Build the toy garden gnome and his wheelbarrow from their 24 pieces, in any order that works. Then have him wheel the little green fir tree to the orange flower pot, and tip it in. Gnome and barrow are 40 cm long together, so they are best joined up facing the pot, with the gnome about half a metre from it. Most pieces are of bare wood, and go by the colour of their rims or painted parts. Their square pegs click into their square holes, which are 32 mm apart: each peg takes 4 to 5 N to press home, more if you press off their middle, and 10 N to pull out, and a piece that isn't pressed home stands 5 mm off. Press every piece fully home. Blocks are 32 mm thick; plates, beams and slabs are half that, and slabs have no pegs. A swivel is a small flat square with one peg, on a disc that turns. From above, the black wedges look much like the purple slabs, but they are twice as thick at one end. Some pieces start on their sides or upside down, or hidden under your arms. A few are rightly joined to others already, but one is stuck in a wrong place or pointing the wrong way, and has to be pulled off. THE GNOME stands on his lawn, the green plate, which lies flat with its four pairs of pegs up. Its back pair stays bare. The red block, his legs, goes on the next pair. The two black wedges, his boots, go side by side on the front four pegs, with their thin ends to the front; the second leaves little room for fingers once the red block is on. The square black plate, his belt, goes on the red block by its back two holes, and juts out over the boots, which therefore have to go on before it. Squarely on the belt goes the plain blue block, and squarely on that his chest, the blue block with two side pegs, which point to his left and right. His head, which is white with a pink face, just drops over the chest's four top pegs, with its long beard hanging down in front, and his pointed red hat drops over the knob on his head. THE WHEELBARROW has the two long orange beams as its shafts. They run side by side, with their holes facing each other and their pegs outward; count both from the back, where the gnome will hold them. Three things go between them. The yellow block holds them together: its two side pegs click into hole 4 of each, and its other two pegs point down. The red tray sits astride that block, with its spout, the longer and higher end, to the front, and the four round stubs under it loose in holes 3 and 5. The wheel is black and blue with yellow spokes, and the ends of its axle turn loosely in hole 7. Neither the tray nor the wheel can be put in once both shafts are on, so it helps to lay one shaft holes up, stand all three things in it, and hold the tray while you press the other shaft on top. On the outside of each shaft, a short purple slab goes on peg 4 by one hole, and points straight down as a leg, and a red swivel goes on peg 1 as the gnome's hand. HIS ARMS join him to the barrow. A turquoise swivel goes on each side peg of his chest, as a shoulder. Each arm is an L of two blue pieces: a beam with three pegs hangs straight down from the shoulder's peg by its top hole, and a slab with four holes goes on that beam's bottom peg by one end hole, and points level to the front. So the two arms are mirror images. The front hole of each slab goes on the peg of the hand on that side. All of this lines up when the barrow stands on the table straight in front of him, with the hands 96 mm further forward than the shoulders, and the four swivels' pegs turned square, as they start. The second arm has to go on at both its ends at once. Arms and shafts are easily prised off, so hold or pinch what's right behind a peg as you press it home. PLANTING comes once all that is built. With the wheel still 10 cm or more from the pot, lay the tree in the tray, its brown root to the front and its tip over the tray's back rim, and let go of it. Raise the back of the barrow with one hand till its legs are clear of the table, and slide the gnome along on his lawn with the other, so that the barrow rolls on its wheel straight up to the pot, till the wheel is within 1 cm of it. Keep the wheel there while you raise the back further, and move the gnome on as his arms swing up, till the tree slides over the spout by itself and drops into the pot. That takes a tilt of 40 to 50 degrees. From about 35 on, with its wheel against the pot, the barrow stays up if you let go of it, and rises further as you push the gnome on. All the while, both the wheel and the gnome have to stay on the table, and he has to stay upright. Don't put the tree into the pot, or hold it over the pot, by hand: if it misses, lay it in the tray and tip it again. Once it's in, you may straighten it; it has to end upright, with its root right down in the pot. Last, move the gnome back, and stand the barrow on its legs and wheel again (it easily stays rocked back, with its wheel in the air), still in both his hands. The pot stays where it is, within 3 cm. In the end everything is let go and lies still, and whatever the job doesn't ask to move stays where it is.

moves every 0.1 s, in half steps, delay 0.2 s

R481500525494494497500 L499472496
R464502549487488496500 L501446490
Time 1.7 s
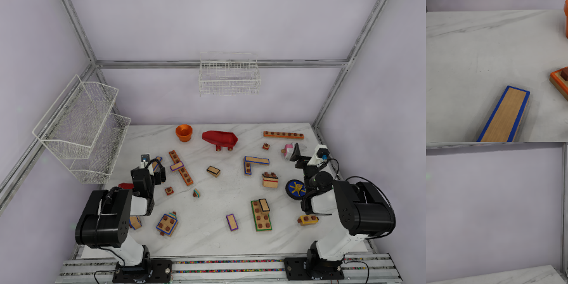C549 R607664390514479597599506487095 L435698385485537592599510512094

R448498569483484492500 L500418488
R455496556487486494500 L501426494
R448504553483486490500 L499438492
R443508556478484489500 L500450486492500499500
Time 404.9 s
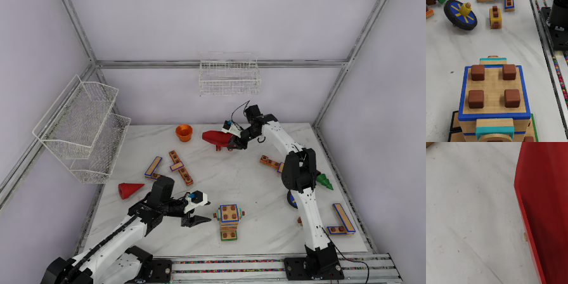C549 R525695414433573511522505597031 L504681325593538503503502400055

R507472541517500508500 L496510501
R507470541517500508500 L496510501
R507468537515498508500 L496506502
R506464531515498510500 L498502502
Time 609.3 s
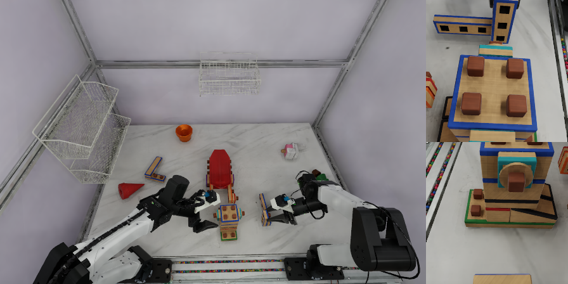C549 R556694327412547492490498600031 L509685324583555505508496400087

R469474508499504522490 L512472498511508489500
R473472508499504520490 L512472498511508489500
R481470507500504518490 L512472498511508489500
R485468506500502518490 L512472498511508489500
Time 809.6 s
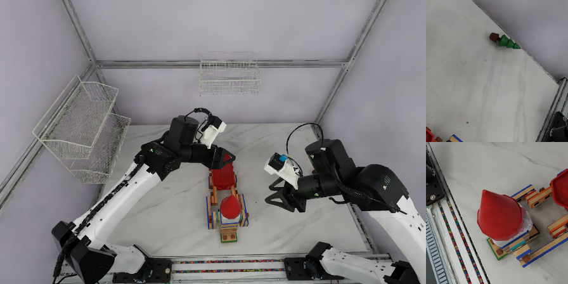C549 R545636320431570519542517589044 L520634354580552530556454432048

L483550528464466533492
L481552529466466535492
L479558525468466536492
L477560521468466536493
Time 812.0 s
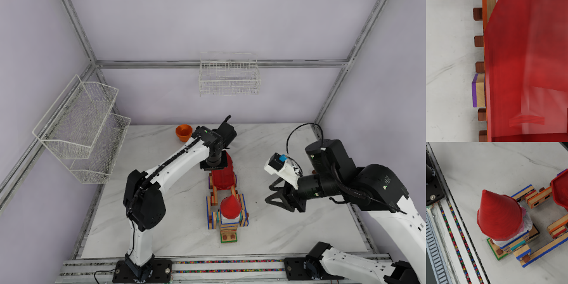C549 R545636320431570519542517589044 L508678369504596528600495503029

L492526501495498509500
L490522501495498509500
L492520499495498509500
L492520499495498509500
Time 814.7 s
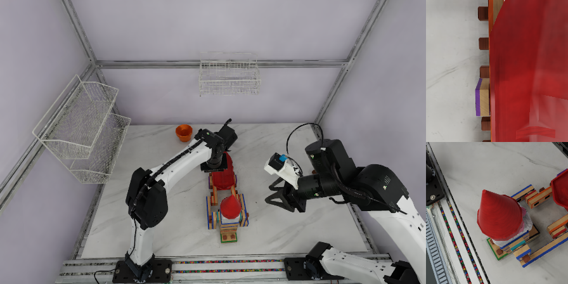C549 R545636320431570519542517589044 L507682370501596527600498504029

L504540512
L506532515
L504528516
L502526514
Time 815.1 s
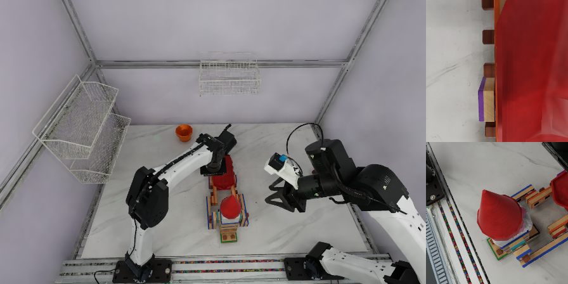C549 R545636320431570519542517589044 L507689369499597525600500504029

L500516512
L500516512
L499516510
L497520508
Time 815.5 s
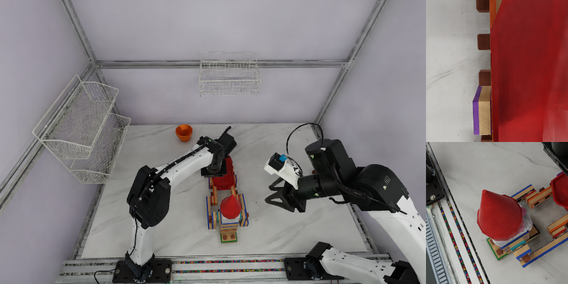C549 R545636320431570519542517589044 L507692370500597526600499504029

L497524508
L497518508
L499512508
L499506506
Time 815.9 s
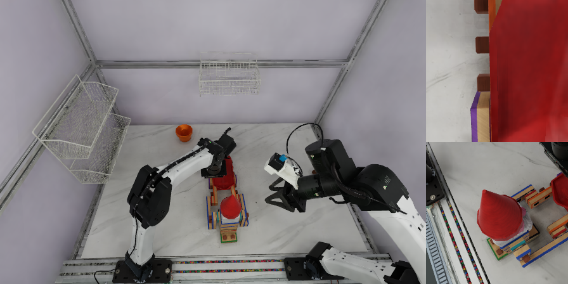C549 R545636320431570519542517589044 L507695371500597526600499504029

L497504504
L497504504
L496504502
L497504504
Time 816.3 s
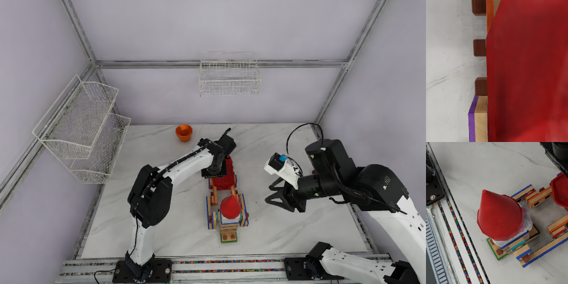C549 R545636320431570519542517589044 L507695371500597526600499504029

L497504504
L496504502
L497504504
L496504502
L496504502
L497504504
L496504502
L496504502
L496504502
L496504502
L496504502
L496502502
L496502502
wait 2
L500500502500500500471
L500500502500500500471
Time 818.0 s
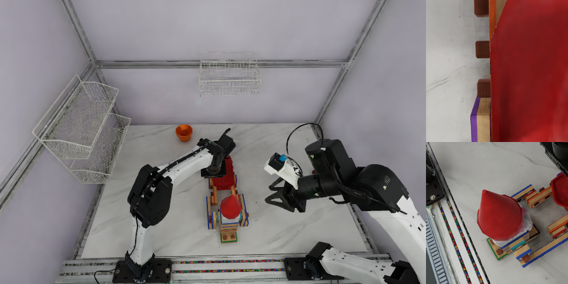C549 R545636320431570519542517589044 L507696372500597526600499504029

L500500500500500500490
hold
hold
hold
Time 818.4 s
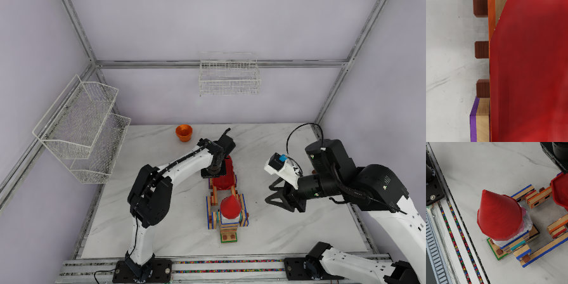C549 R545636320431570519542517589044 L507696372500597526600499504003

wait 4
L500488500
L500476500
L478480501500492500498
L458486501502484500498
L437486500502478498498
L419486498502472500498
L429486499501476504498
L433486499501478506498
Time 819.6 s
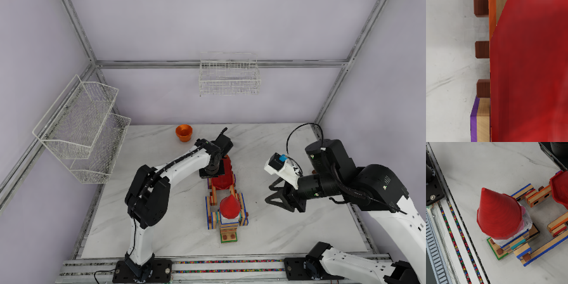C549 R545636320431570519542517589044 L504696372502597526600496508003

L439486496503480506498
L433486497503478506498
L439486496501482508498
L445488497501484508498
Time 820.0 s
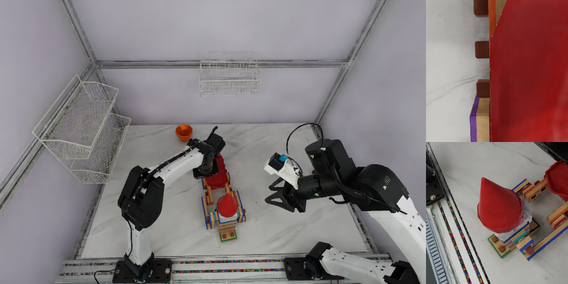C549 R545636320431570519542517589044 L498695372501597525598495517003

L449488496503486510498
L447490495503486510498
L443490495501484510498
L443490497501484510498
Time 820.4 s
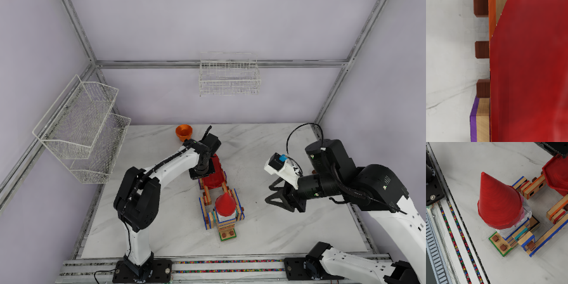C549 R545636320431570519542517589044 L495695371500597525597494522003

L443492497501484510498
L445492495502486512498
L449492496502488512498
L455492498502490512498
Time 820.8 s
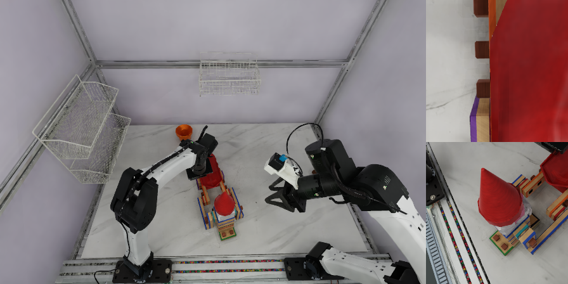C549 R545636320431570519542517589044 L492695371500597525596493526003

L457492497502492512498
L457492497502492512498
L457492497502492512498
L457492497502492512498
L457492497502492512498
L457492497502492512498
L459492497502492512498
L459492497502492512498
L459492497502492512498
L459492497502492512498
L459492497502492512498
L459492497502492512498
L459492497502492512498
L459492497502492512498
L459492497502492512498
L459492497502492512498
L459492497502492512498
L459492497502492512498
L459492497502492512498
L459492497502492512498
L459492497502492512498
L459492497502492512498
L459492497502492512498
L459492497502492512498
L459492497502492512498
L459492497502492512498
L459492497502492512498
L459492497502492512498
L459492497502492512498
L459492497502492512498
L459492497502492512498
L459492497502492512498
L459498497502492512498
L459504497502492512498
L459506497502492512498
L459506497502492514498
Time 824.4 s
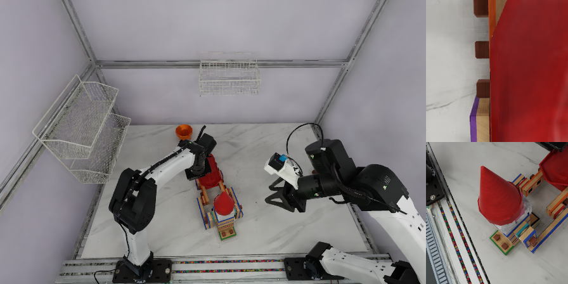C549 R545636320431570519542517589044 L491695371500597525596493527003

L460504499500492514498
L460504499500492514498
L460504499500492514498
L460504499500492514498
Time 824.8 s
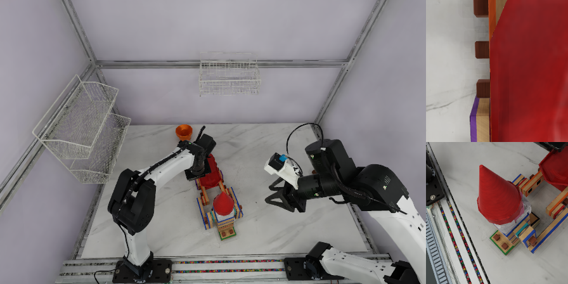C549 R545636320431570519542517589044 L491695371501597526596492527003

L460506499500492514498
L460506499500492514498
L460504499500492514498
L469494492500488514498
L478484485498484514498
L478476485498484514498
L478468487500488512498
L487468494501492508498
L492468497502496504498
L496470499
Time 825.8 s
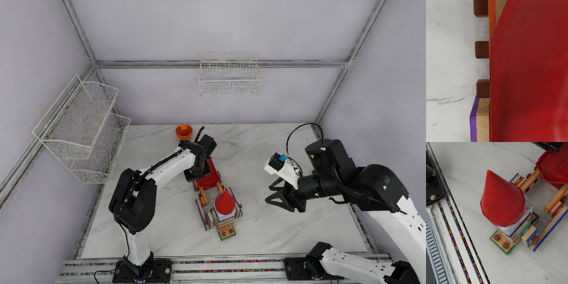C549 R545636320431570519542517589044 L489695369494597524594497533003

L498470500
L500474500
L500478500
L500484500
L500490500
L500490500
L500496500
L500500500
hold
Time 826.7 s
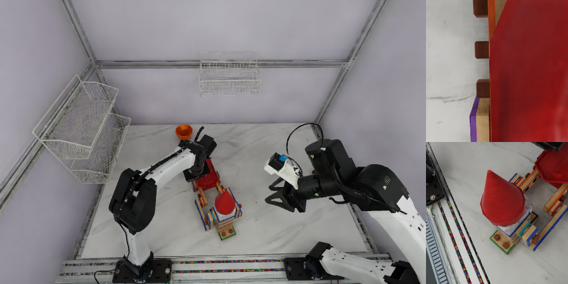C549 R545636320431570519542517589044 L488695369493597524594498534003

L498500498
L498502498
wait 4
R508510529501506494529 L498502498502500502526
R513520557501514490529 L498502498502500502526
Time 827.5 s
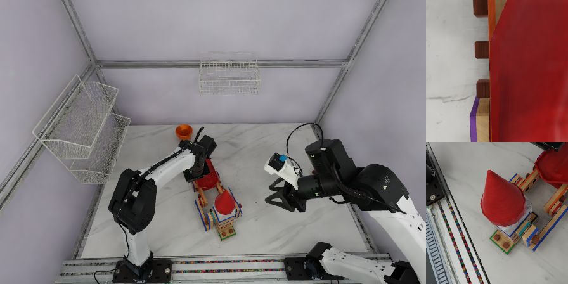C549 R545636320431570519542517589044 L488696369493597524594498534003

R516528581500520484516 L498500498502500502518
R512522563500516486500 L502494502
R516520564502514486500 L502494500
R527518569506516487500 L502494500
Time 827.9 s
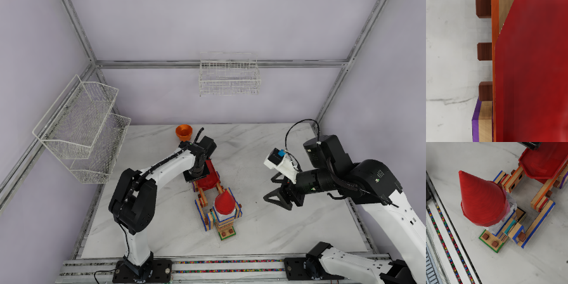C549 R547639327436574522549517585073 L488697369492597524594499534027

R537516580508520485500 L502494500
R524512563507512489500 L502494500
R526516563506512487500 L504494498
R535518566506514485500 L504494498
